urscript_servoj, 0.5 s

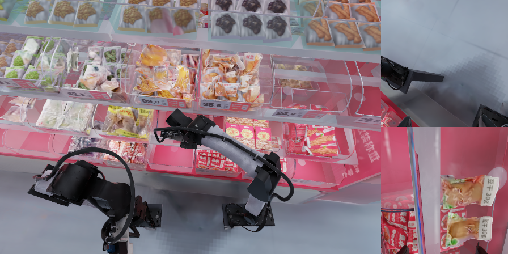R joints 51 101 98 -67 20 -38, 294 24 301, 46 5 -89, 88 -9 46, 51. L joints -105 40 81 -92 15 53, -70 153 411, -42 -54 -73, -37 83 -41, 51. Camera -113 33 1025, 53 -2 -85, -1 -100 2
servoj([0.8904, 1.7679, 1.7112, -1.1699, 0.3441, -0.6576]) # right
rq_move(114) # right
servoj([-1.8393, 0.6902, 1.4210, -1.5976, 0.2632, 0.9277]) # left
rq_move(113) # left

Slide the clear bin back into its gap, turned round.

servoj([1.1027, 1.5712, 1.6204, -1.3667, 0.5216, -0.2990]) # right
rq_move(111) # right
rq_move(110) # left
